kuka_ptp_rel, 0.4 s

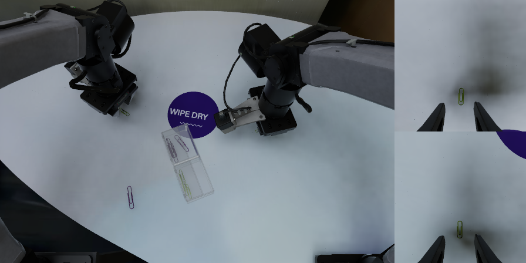R joints 30 113 75 -54 1 -74, 298 -135 28, -3 -1 -100, 97 23 -4, 38. L joints -20 117 81 -55 1 -76, 346 189 28, -2 1 -100, 83 -56 -3, 38. Camera 60 13 599, 37 0 -93, 0 -100 0

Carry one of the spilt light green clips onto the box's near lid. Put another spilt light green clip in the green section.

R: PTP_REL {A1 0.02, A2 0.10, A3 -2.56, A4 2.85, A5 0.00, A6 -0.02}
R: GRIP(37.8)
L: PTP_REL {A1 -0.02, A2 0.05, A3 -2.21, A4 2.22, A5 0.00, A6 -0.03}
L: GRIP(38.0)
